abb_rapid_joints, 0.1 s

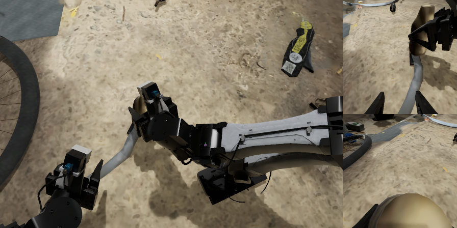R joints 57 68 17 14 40 24, 244 -127 102, 87 18 -46, 21 -98 1, 64. L joints -79 61 17 12 -32 -18, 146 38 118, 66 -60 -45, -67 -74 -1, 44. Camera 2 4 715, 29 -29 -91, -39 -90 16
T_ROB_R: MoveAbsJ [57.4,67.6,17.2,13.8,39.8,24.5], vmax, fine, tool0;
T_ROB_R: g_MoveTo 63.7;
T_ROB_L: MoveAbsJ [-78.8,61.2,17.2,11.8,-32.3,-18.4], vmax, fine, tool0;
T_ROB_L: g_MoveTo 44.5;

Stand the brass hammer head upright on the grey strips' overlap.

T_ROB_R: MoveAbsJ [57.5,67.7,17.6,14.5,41.1,24.6], vmax, fine, tool0;
T_ROB_R: g_MoveTo 23.4;
T_ROB_L: g_MoveTo 44.6;
